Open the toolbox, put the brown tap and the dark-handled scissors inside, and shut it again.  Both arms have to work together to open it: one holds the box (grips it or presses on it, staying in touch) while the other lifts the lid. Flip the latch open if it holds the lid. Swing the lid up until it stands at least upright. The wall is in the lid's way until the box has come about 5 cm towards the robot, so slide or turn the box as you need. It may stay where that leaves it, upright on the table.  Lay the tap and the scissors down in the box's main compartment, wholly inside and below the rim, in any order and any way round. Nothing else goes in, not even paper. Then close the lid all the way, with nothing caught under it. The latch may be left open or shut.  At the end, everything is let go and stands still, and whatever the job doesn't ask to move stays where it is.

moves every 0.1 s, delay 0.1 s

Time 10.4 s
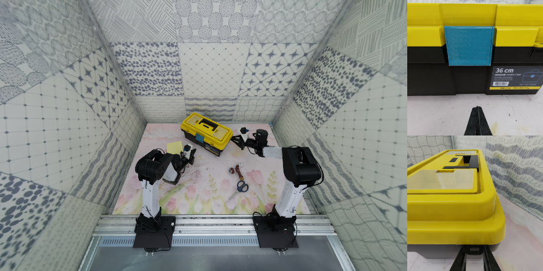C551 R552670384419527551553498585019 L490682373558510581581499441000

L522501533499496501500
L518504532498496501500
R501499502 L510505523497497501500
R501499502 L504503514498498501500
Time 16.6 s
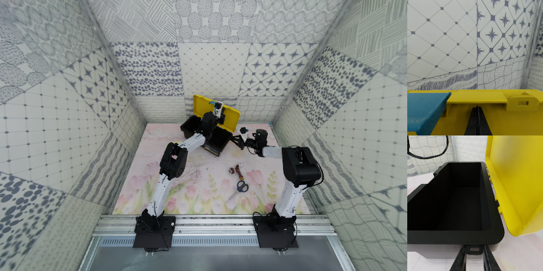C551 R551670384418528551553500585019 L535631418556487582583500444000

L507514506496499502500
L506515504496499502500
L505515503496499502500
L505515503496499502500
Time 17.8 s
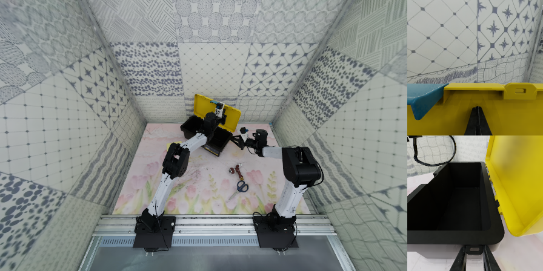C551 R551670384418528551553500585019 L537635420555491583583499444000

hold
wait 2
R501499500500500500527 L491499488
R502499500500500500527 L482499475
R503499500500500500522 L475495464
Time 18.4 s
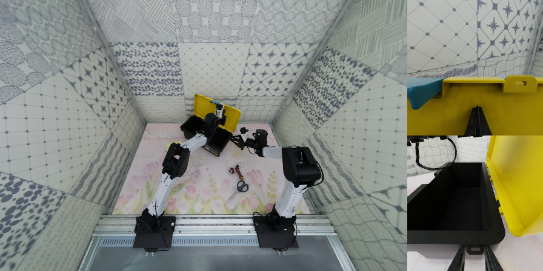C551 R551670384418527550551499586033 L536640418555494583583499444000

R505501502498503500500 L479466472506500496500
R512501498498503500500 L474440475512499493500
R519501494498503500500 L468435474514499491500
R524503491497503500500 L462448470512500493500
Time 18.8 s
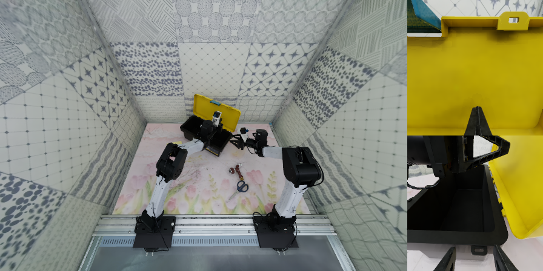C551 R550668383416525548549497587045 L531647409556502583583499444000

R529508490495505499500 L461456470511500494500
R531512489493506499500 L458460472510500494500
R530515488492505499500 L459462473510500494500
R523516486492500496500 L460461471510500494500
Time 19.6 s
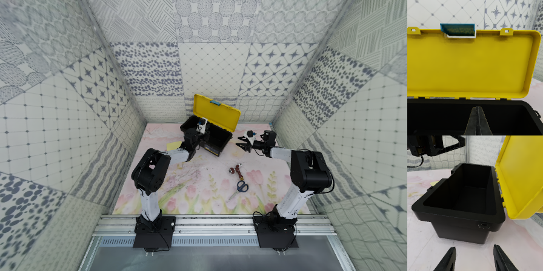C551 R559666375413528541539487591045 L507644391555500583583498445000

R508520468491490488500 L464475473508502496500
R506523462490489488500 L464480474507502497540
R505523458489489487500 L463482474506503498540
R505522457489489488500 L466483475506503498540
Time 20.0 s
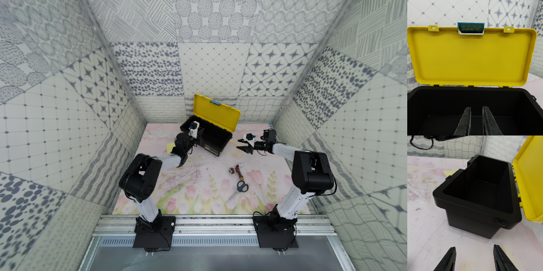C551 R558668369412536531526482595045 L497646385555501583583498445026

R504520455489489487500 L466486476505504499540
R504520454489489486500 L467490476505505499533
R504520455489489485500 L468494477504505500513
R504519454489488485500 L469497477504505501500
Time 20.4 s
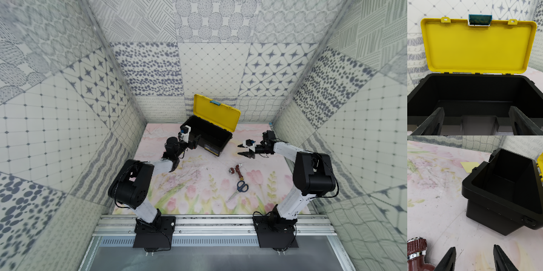C551 R558670359413544520512479597045 L486650380556505583583497444078

R502519452489487484500 L470499478504506501500
R503518452489488484500 L471499478504506502500
R503517450488488484500 L471501479504506503500
R504519447487487483500 L472501478504507504500
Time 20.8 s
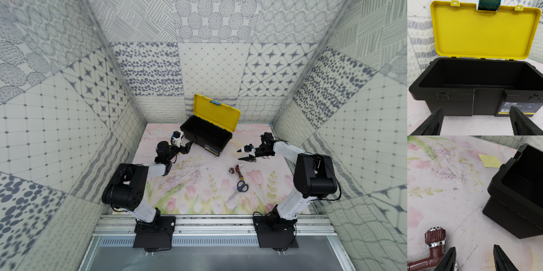C551 R557672350416553510496474597045 L474657375558510581582494443079

R504521445486488483500 L473502478504507504500
R504524439485486482500 L483496483505506503500
R504523435485485481500 L495491487506505502500
R506520443485488483500 L503486491507505502500
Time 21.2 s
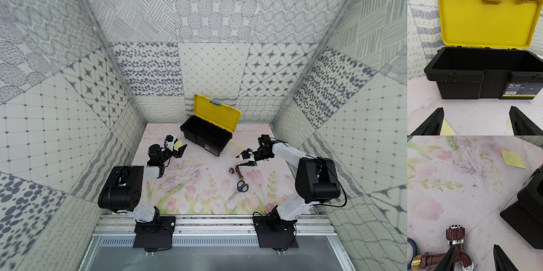C551 R554674340422563500478474594045 L466662371560513579580494441079

R508519441486488481500 L502486492507503501500
R509520439486487480500 L501485493507502501500
R510518445485489482500 L500485494507502501500
R511517445485489481500 L500485496506501501500
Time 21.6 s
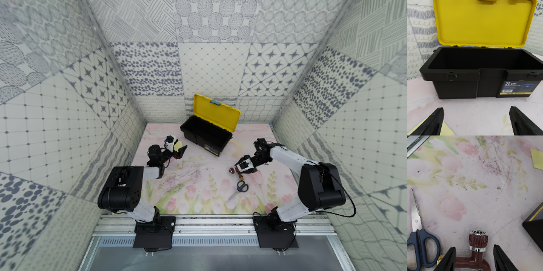C551 R552676328431571489461476589045 L466662369562513577578494438079

R513517447486490481500 L499489499505501501500
R512517445486490480500 L499495500
R514514456486494483500
R516513461486496484500 L498502500
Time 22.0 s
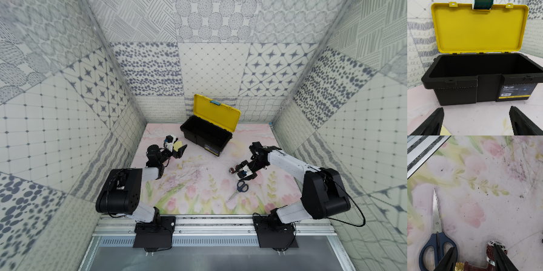C551 R550678318440578482448479583045 L467658369563509577577499437079

R517513463485497484500 L499502500
R516512461486496484500 L499502500
R516511462486497485500
R517510464486498486500
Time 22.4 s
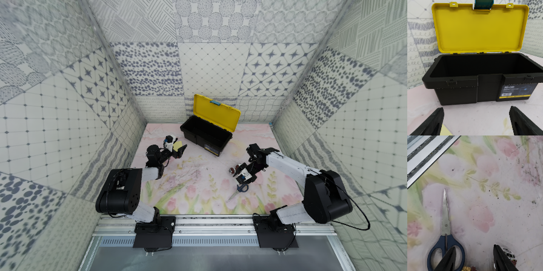C551 R549679314446581478441482579045 L466658369563509577578499437079

R518510466486499486500
R517510467486499486500
R517510467486499485500
R518509468486499486500
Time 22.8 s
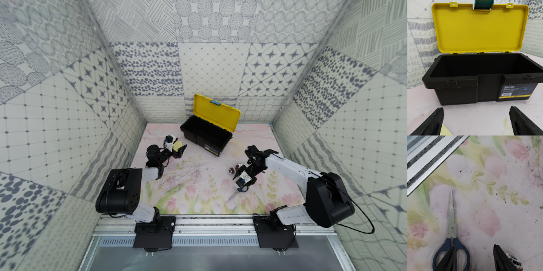C551 R549680311450583476437484576045 L466658369563509577578499437079

R519508471486501486500
R520508474486502487500
R519508475486503488500
R519507475486503488500
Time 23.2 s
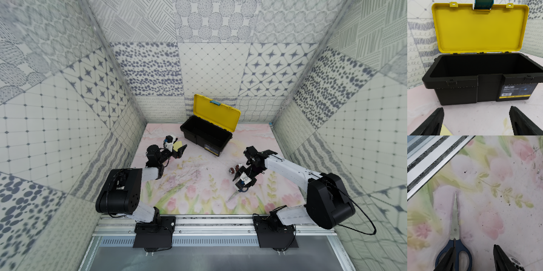C551 R549680309452584475435485575045 L466658369563509577578499437079

R519507476486503488500
R518507476487503488500
R516506478487503490500
R513504481489502492500
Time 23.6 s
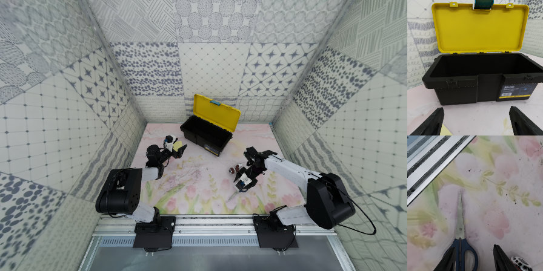C551 R551682307455585473436490576045 L466658369563509577578499437079

R509501486491501495500
R506501489494501496500
R504501493495501498500
R502501497
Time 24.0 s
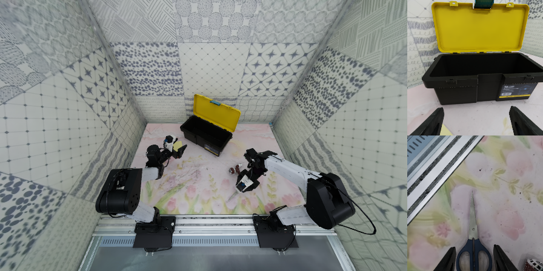C551 R553682303459586468436499577045 L466658369563509577578498437079

hold
hold
R498499501
R498499501
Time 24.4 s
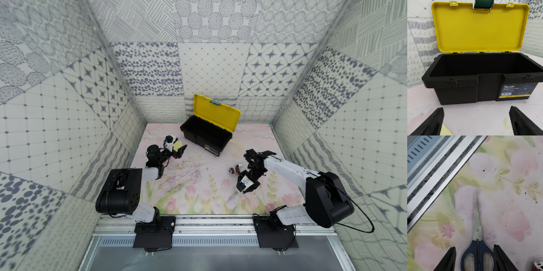C551 R554682302460585465436502577045 L466658369563509577578498437079

R498499501
R499499502
R499499502
R498499501
R498499501
R499499501
R496510501501499501500
R494522501501498501500
R492532500
R491534500501497501500
R491525503502497501500
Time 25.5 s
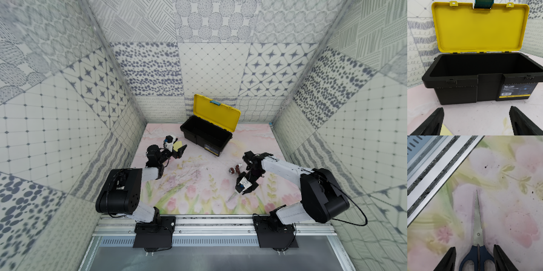C551 R553688302461585464436503576045 L466658369563509577578498437079

R492520505503499501500
R494518504503500501500
R495518500
R496513500
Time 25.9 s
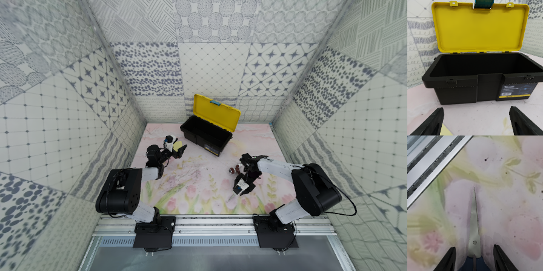C551 R551695302461585464434502576045 L466658369563509577578498437079

R496511500
R497510500
R497512498
R497512498
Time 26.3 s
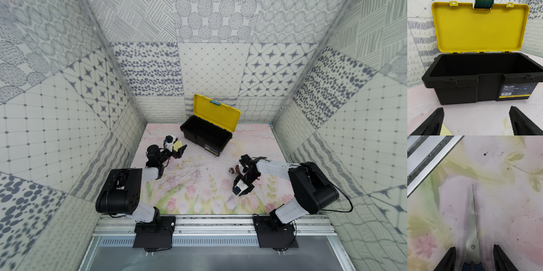C551 R551698302461585465435501576045 L466658369563509577578498437079

R497512498
R497509499
R499508498
R500509498
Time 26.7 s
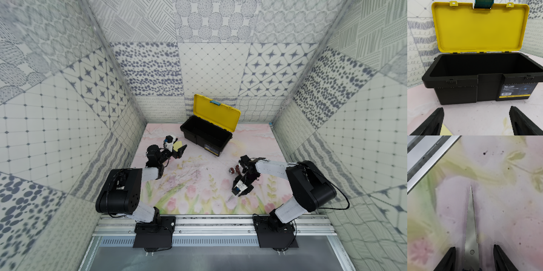C551 R550699302459584465435500576045 L466658369563509577578498437079

R500509499
R501509499
R501509499
R501508499
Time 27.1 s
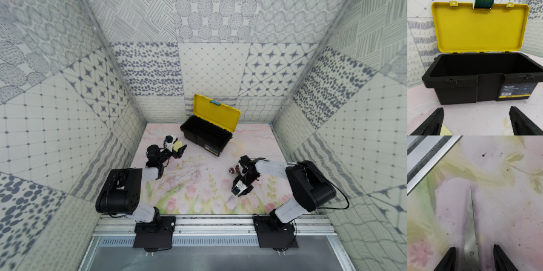C551 R550699302459584465436500576045 L466658369563509577578498437079

R502508499502498498460
R502509499502498498460
R503509500502498498477
R503508502502498497485
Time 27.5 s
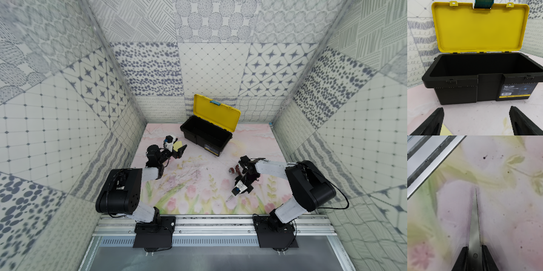C551 R550699301458583464436501577016 L466658369563509577578498437079

R503508501502498497485
R503508501502498497485
R503508502503498497490
R503508502503498498490
R503508502503498497490
R503508502503498497490
R503508502502498497490
R502508502502498498490
R502508502503498498490
R502508502503498497490
R503508502503498497490
R503508502502498497490
R503508502502498498490
R503508502503498498490
R503508502503498497490
R503487502503498497490
R503465502502498497490
R498449514502506498490
R492436527502515500490
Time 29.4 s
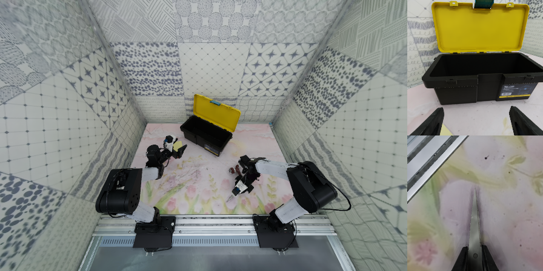C551 R550696302460584464435501576016 L466658369563509577578498437079

R488438536500521501490
R487444538497525501490
R486449541495527502490
R484453545494528503490
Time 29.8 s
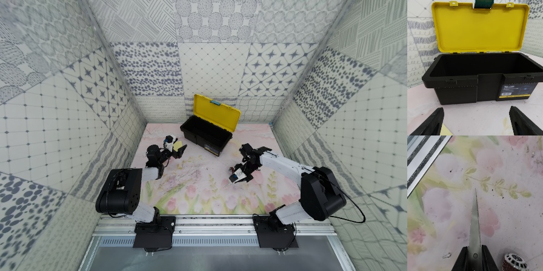C551 R545677317454586479451495587016 L466658369563509577578498437079

R482456548494527504490
R481458550494527504490
R483462546495525505490
R485465542496523505490
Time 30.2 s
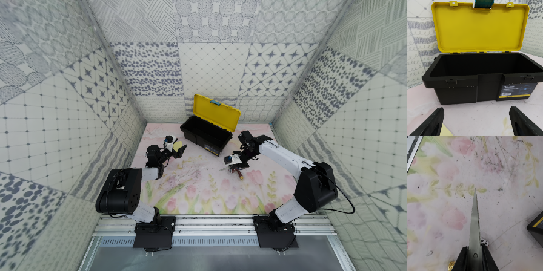C551 R539668332449585488471496596016 L466658369563509577578498437079

R487468537496521505490
R486470538497520504490
R486471541498520504490
R486473541499519504490
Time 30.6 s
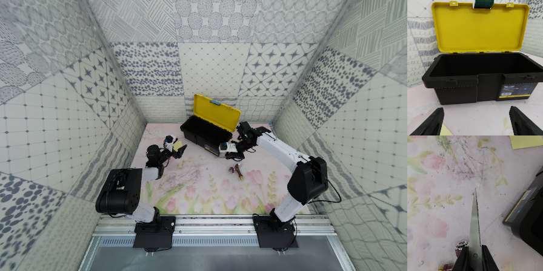C551 R535661344445583496490498600016 L466658369563509577578498437079

R487477543499519504490
R486478545500519503490
R485479546501519503490
R484480546502519503490
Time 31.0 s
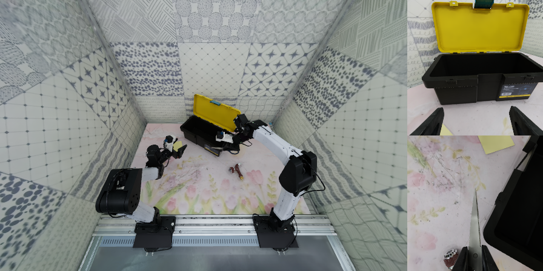C551 R531657357444582504508501600016 L466658369563509577578498437079

R482481546503519504490
R481481546503518504490
R481484548504519504490
R481487548504519504490
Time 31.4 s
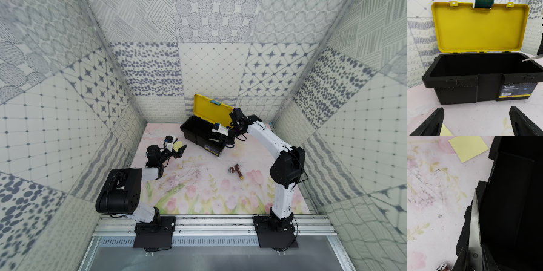C551 R526656370444582512525502597016 L466658369563509577578498437079

R483489544504518504490
R487487534505514504490
R489488530506512504490
R491487527506511504490
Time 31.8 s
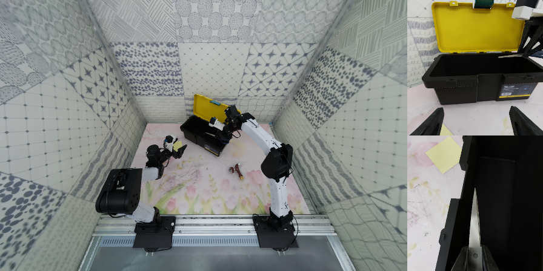C551 R522658380446582520539504592016 L466658369563509577578498437079

R489486529507510505490
R489487527507509505490
R490486524507507504490
R491484521507506504490
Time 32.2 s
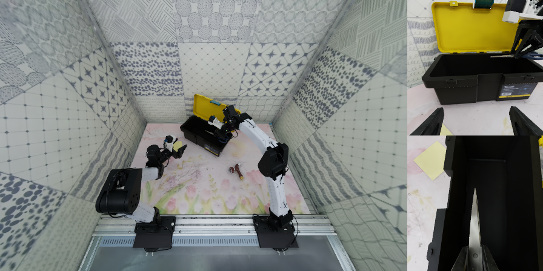C551 R520660385448582524548505588016 L466658369563509577578498437079

R491482521508506504490
R492483519508505504490
R492484520508505504490
R492483519508504504490
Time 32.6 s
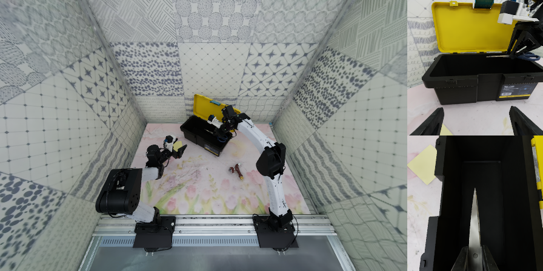C551 R519661388448581527551504586016 L466658369563509577578498437079

R493482516507503504490
R493481514507502503490
R494480512508502503490
R495481510507501503490
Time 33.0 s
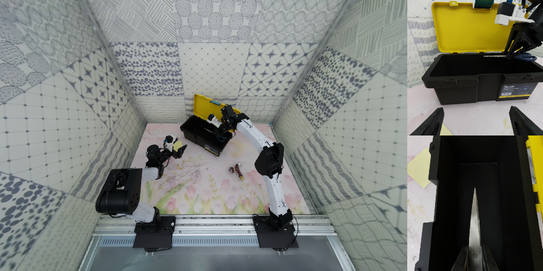C551 R518661390449581529553504584016 L466658369563509577578498437079

R495482508506501503490
R496482509506501503490
R496482508506501503490
R496485507506500502490
